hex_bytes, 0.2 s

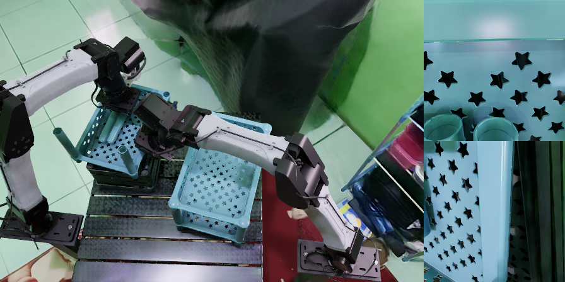R -175 846 437, -55 82 16, 78 58 -23, 12. L -240 863 565, 2 100 6, 95 0 -30, 21. Camera 984, 0 88 48, 100 0 0

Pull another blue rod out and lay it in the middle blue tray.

800800800800800800FFF7FF8017FB800800800D18
